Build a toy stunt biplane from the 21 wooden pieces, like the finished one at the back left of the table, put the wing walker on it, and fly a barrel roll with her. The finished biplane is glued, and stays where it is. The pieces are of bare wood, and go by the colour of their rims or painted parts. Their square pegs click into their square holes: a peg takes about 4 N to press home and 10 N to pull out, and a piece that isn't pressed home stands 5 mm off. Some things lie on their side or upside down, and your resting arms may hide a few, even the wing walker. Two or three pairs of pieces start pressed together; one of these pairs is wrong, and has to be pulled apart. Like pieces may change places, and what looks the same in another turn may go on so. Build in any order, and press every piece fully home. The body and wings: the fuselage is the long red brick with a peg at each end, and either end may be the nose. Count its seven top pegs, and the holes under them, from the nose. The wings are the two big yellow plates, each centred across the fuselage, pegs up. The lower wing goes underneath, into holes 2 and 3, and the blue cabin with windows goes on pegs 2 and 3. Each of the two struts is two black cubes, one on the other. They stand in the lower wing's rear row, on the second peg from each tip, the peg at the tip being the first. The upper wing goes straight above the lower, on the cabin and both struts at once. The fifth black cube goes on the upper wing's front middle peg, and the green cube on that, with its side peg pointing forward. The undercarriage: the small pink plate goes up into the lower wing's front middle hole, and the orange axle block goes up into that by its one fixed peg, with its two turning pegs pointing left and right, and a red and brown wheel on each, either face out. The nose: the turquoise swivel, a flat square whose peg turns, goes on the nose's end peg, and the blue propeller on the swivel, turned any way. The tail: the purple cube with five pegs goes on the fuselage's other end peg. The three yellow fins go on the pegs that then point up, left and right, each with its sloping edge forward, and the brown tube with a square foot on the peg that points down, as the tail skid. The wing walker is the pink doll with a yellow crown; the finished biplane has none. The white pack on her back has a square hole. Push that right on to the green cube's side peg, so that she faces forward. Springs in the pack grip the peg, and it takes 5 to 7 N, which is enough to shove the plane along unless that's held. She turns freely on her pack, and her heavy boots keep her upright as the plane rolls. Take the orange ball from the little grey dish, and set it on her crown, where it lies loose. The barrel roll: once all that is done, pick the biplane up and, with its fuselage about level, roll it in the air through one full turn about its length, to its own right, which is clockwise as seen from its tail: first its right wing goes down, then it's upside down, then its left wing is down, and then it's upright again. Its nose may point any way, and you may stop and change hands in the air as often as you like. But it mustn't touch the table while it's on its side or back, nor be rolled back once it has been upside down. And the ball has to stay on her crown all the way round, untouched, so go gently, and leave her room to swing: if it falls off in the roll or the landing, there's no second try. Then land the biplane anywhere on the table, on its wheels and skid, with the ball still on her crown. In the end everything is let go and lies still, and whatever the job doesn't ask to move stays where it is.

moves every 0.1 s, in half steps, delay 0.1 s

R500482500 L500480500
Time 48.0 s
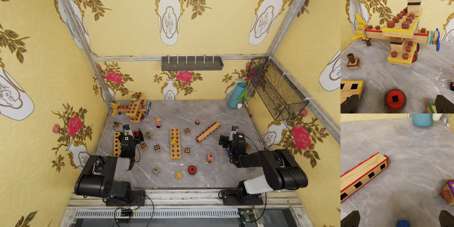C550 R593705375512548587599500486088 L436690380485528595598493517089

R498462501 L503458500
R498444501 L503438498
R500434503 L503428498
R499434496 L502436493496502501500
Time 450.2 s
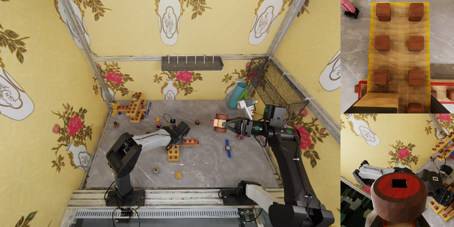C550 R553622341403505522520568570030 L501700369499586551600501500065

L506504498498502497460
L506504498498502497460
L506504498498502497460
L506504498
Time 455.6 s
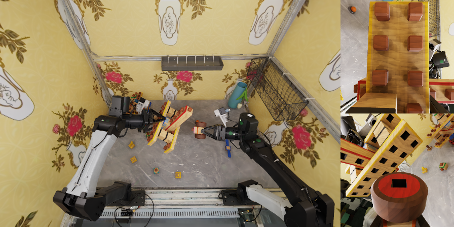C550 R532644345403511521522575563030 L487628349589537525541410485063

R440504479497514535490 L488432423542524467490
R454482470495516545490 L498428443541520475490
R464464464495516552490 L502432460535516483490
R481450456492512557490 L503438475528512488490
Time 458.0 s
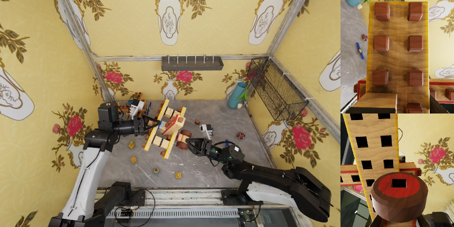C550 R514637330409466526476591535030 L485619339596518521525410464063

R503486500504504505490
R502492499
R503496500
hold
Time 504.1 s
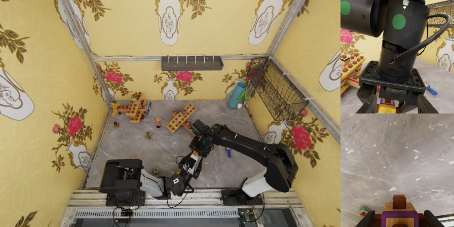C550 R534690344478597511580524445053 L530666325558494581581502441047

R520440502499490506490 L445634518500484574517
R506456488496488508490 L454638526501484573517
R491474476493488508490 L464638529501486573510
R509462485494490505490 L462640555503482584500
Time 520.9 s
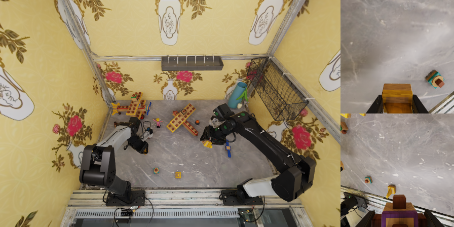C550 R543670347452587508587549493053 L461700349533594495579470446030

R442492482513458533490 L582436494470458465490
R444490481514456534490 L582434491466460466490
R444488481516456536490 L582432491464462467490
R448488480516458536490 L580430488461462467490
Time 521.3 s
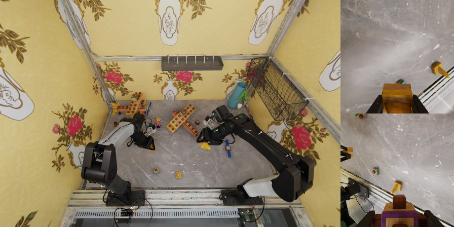C550 R537670345441581503580559511053 L473692349548587489581452466030

R450486478516458536490 L577428485460464468490
R450482476517458538490 L573426483456466471490
R450480476517458538490 L573424483455468472490
R453480473518460539490 L572424481453470473490
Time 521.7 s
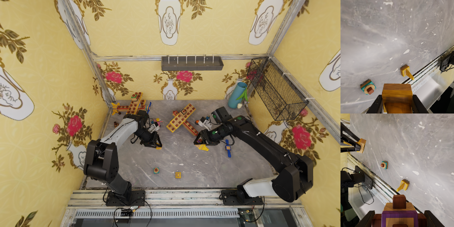C550 R532670343431573498569566528053 L484684348560578483577437489030

R455478472518460539490 L569422478451472473490
R458478472518460539490 L567420475447474475490
R458476472519460541490 L564418475446474477490
R461476470519462541490 L562418472445476479490
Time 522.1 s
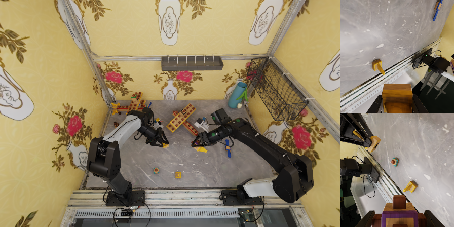C550 R528668340423563492555572543053 L494675346571566474570430513030

R464476467519462541490 L560416470445478479490
R467472468521462542490 L558416470444480481490
R467470468521462542490 L555416472442484482490
R473474473514470534490 L538434477456488486490
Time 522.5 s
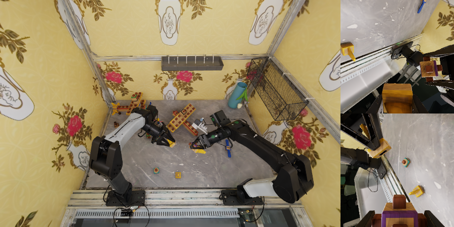C550 R525668338418555487540573555053 L501667343577555468564430533030

R476476473513474533490 L534440478460490488490
R480478475512476531490 L530444476461492490490
R482480474511476530490 L531442478464492490490
R483480475508478527490 L526448482471494490490
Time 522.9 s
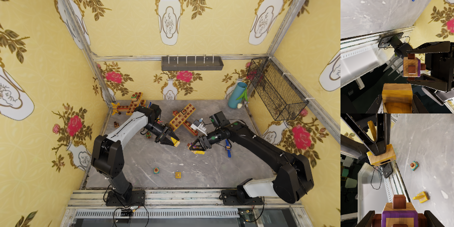C550 R523666336414547482527572564053 L506661341580546462559436549030

R486480476508480527490 L524464481479496493490
R487482477506482523490 L522474485487498493490
R487482477506482523490 L522480485494498492490
R488480479506484523490 L520484487497498492490
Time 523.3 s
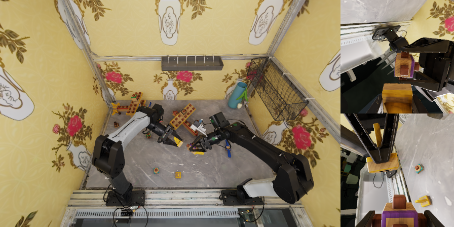C550 R522665335412543479518571568053 L509658339581541459558441556030

R490482477505484522490 L519486485498498494490
R490484477505484522490 L518482484499500493490
R490482477503484520490 L514476486501500492490
R491484479502486516490 L509474488504498492490
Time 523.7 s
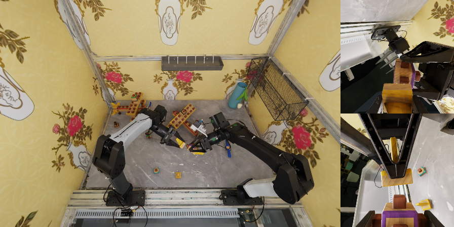C550 R522664334411539478513569571053 L512661338581541458558443558030

R492486481501488514490 L504472489504498492490
R492488483498490514490 L501472489504500492490
R493488485497490512490 L500472487504500492490
R493488485497492512490 L500474487504500492490
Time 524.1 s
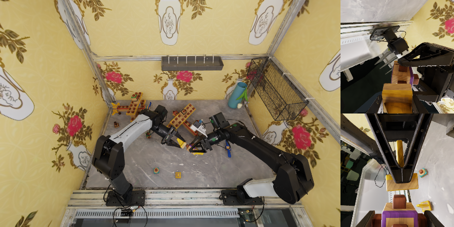C550 R521663333410538476509568573053 L513661338582540459558442558030

R494490487496492511490 L500474487504500492490
R497494490496494508490 L500476490502502493490
R498494494 L501484494
L500494497
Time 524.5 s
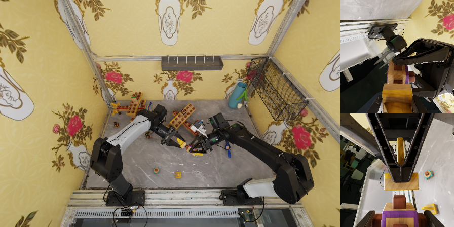C550 R521662332410533473504569572053 L513658337583539460556440557030

hold
R501504502
R501504502
R501504502
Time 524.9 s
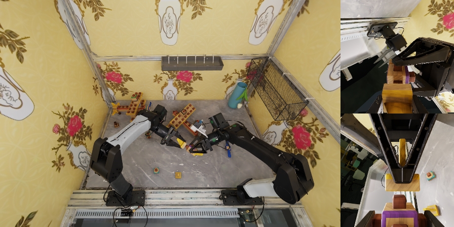C550 R521662331409532472502569572053 L513657336583538459556440557030

R501504502
R501504502
R501504502
R501504502
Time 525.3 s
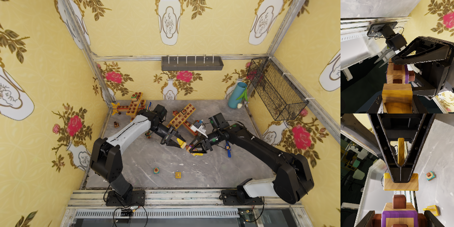C550 R521662331409532472502569572053 L513657336583538459556440557030

R501504502
R501504502
R501504502 L502500499500498500490
L505500496500496503490
L505500496
L505502496
L500504497
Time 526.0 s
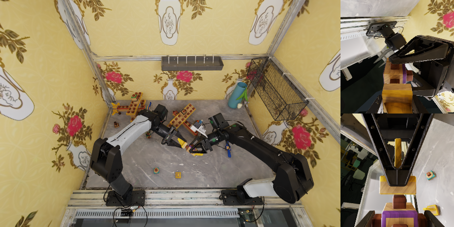C550 R521662331410532472503569572053 L514656336583538459556440557030

L498506497
L496508498
L495508497
L495508497
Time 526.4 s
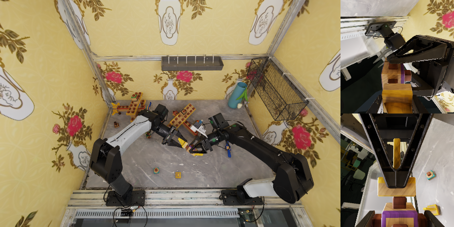C550 R521662331410532472503570572053 L515656336583538459555440558030

L496506498
L498504501
L501504502
L503506500
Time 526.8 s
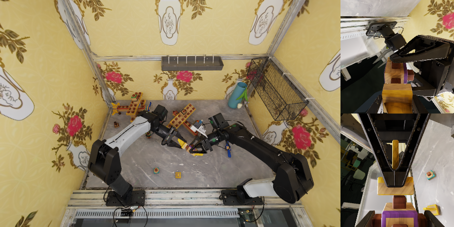C550 R521662331410532472503570572053 L514657335583539460555441558030

L502504499
L503502498
L503502498
L503500498
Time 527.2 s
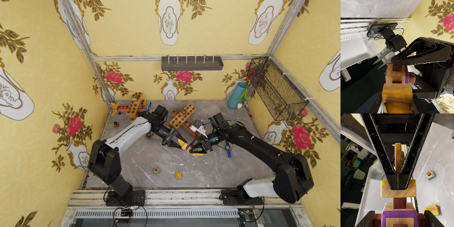C550 R521662331410532472503570572053 L514658335583539460556441558030

L504500499
hold
hold
hold
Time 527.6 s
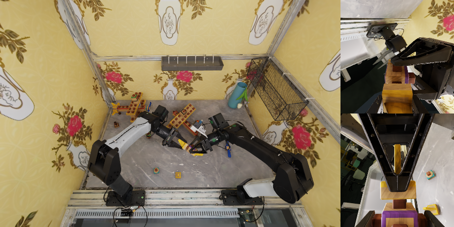C550 R521662331410533472503570572053 L515658335583539460556441559030

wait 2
L496498501
L491496505502500499490
L487494506
L488494507
L491494505
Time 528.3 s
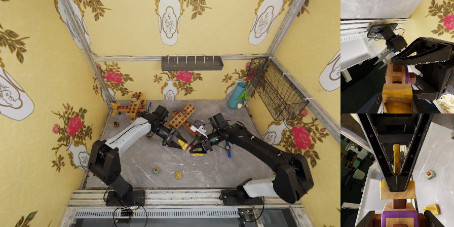C550 R521662331410533472503570572053 L514658335583540460556440557030

L495494504
L498494504
L500494503
L500494503
L500494503
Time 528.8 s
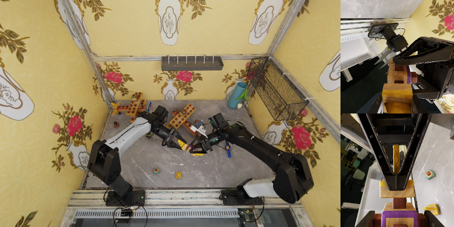C550 R521662331410533472503570572053 L514658335583540460556441557030

L498496504
L500498503
hold
L501500502
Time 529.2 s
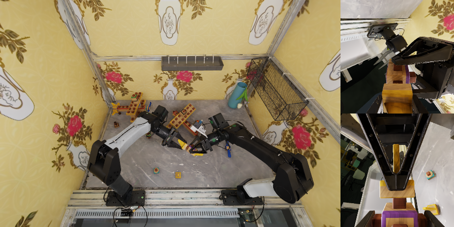C550 R521662331410533472503569572053 L514658335583539461556440558030

L502500499
hold
L502500499
hold
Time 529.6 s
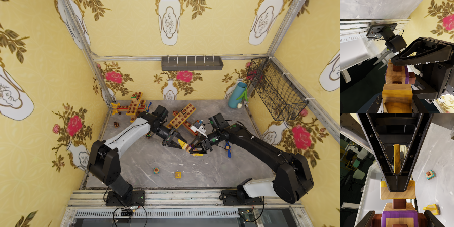C550 R521662331410533472503569572053 L515658335583539461555440558030

hold
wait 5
L496500501
L490498503500500497490
L487496506
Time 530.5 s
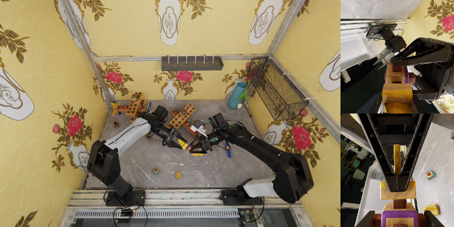C550 R521662331410533472503569572053 L515658335583539461555440558030

L488496507
L491496505
L495496504
L497496502
